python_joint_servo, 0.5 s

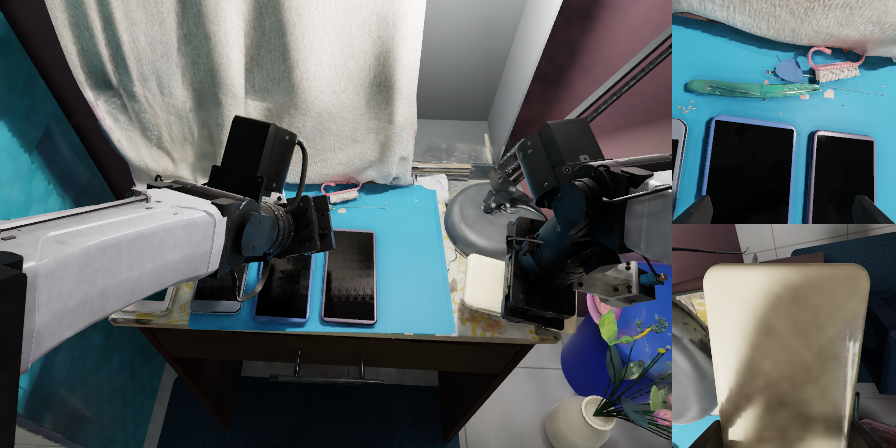R joints 12 98 63 -43 1 111, 333 -162 65, 20 2 -98, -97 16 -20, 70. L joints -15 97 55 -13 1 -25, 398 118 71, 54 -16 -82, 8 -97 24, 83. Camera 46 38 581, 59 4 -81, 6 -100 -1
right.servo_j([0.212, 1.707, 1.097, -0.756, 0.024, 1.931])
right.gripper.move(0.070)
left.servo_j([-0.270, 1.701, 0.953, -0.223, 0.016, -0.432])
left.gripper.move(0.083)

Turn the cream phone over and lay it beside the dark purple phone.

right.servo_j([0.156, 1.467, 0.876, -0.393, -0.330, 1.821])
right.gripper.move(0.060)
left.servo_j([-0.196, 1.625, 0.852, 0.028, 0.361, -0.749])
left.gripper.move(0.082)
